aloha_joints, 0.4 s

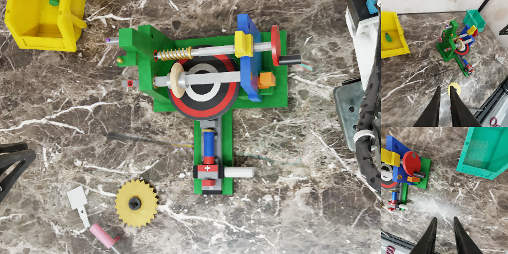R joints 7 99 89 -64 -9 -6, 372 -227 157, 24 20 -95, 28 -95 -13, 31. L joints -2 68 58 -46 30 12, 295 216 202, 50 -51 -71, -47 -84 27, 18. Camera 299 -189 692, 7 32 -95, 3 -95 -32
[-0.033, 1.182, 1.021, -0.805, 0.531, 0.210, 0.19, 0.131, 1.735, 1.550, -1.110, -0.162, -0.104, 0.33]

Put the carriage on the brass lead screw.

[-0.033, 1.182, 1.021, -0.805, 0.531, 0.210, 0.19, -0.058, 1.568, 1.322, -1.115, -0.330, -0.413, 0.33]
